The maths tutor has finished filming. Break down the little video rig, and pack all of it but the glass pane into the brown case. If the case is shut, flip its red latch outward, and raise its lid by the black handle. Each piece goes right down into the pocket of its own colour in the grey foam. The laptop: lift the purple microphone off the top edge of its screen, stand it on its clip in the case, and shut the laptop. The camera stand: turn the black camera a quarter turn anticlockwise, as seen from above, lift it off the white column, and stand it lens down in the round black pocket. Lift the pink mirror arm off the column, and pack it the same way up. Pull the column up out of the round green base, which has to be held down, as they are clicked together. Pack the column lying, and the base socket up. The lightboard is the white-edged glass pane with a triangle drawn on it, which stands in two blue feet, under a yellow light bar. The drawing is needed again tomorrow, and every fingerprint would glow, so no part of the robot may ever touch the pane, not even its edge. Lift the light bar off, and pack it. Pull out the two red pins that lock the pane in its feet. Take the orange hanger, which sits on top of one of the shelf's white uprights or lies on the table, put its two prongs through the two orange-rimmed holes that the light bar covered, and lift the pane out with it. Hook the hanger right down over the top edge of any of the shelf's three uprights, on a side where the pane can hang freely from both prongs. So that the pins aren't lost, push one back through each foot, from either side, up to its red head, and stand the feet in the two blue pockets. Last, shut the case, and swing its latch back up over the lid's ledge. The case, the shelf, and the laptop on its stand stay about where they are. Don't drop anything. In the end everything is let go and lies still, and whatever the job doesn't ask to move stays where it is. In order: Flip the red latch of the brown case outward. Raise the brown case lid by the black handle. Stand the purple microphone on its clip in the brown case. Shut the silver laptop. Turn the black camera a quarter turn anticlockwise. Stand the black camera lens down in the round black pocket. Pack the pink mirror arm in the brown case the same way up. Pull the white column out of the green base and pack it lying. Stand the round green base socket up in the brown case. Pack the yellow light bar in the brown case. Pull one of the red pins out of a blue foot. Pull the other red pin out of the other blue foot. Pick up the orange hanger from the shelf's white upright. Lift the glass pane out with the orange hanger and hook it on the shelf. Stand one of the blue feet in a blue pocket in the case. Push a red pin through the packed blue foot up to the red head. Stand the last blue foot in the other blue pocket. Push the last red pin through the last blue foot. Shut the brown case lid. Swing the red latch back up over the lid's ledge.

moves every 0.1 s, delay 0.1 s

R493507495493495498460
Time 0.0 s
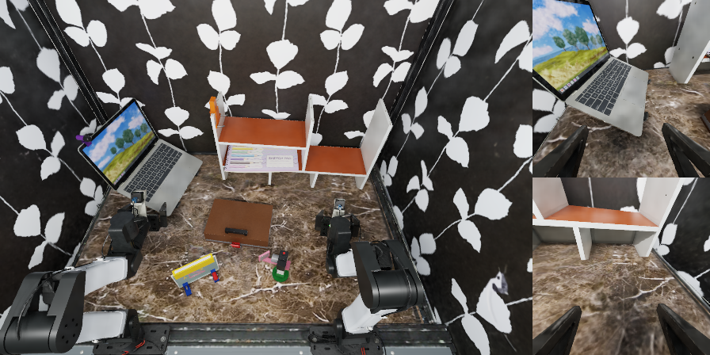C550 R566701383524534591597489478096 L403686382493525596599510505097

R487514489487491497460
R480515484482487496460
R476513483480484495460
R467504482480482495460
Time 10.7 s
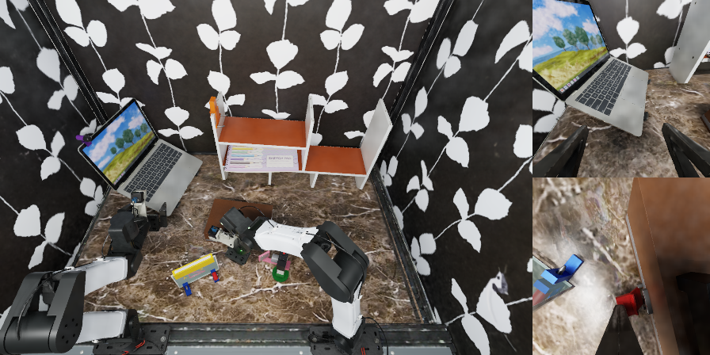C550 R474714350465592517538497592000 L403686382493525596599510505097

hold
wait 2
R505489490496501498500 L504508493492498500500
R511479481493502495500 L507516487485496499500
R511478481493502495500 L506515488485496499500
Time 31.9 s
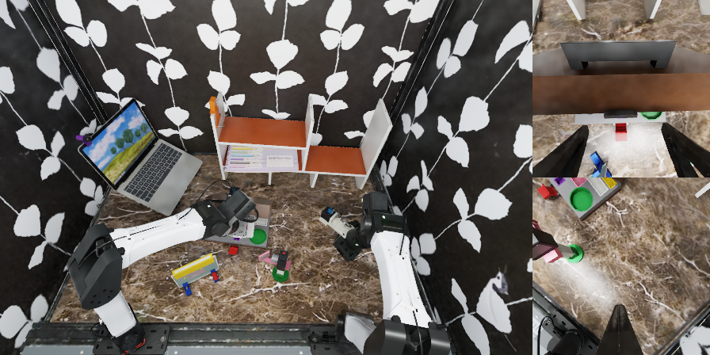C550 R553684343471592528571501570000 L477692366509584553599498487096

L499510504
L498508502
L498507502
L498507501
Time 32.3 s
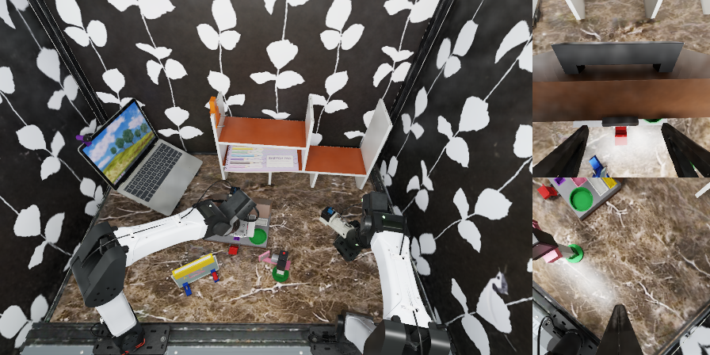C550 R553684343471592528571501570000 L477693367509584554599498487096

L498507501
L497506501
L498504501
L498501502
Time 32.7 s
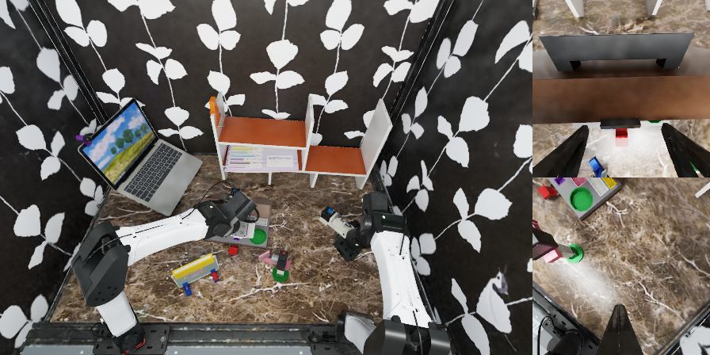C550 R553684343471592528571501570000 L477695367508584553599499486096

L499499502
hold
hold
hold
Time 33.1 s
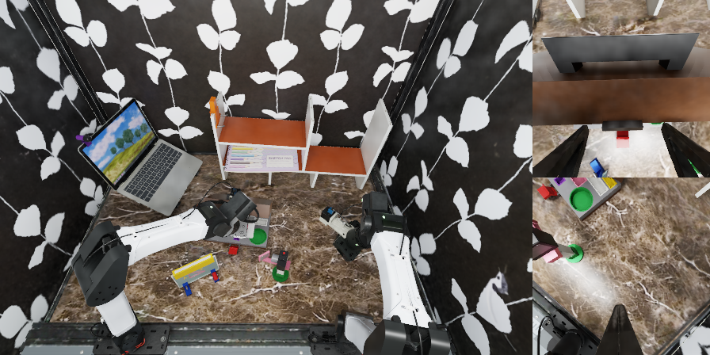C550 R553684343471592528571501570000 L477695368507584554599500487096

hold
L499495507500499500500
L497489515
L499483521
L502478522
L506476522
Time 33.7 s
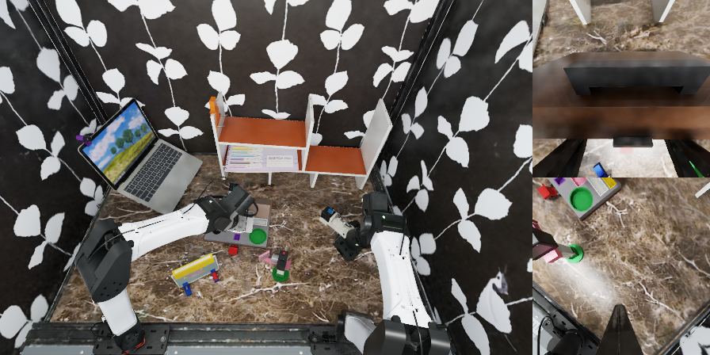C550 R553684343471592528571501570000 L475693372505584554599502488096

L507474527
L508472535502500498500
L509474538502500497500
L509478540502500497500
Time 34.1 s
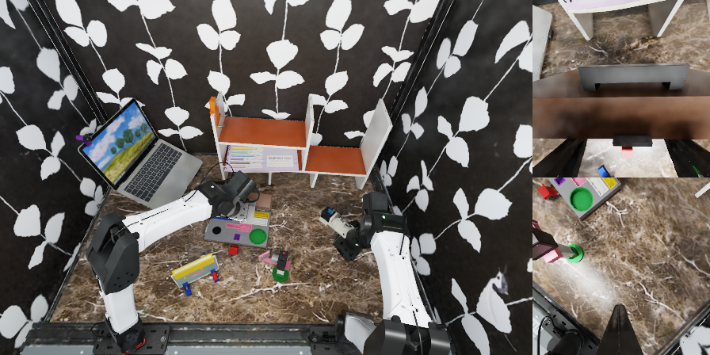C550 R553684343471592528571501570000 L476688380504585553599503488096

L509482539501501497500
L507487526
L507490522
L506492519
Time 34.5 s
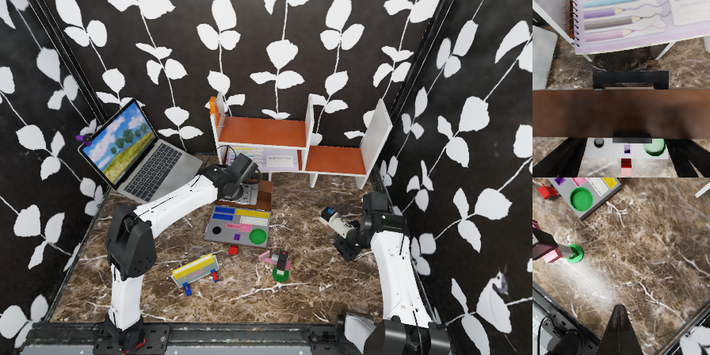C550 R553684343471592528571501570000 L478684392504584554599502489096

L507492520
L506493520501501497500
L506493516
L506494514
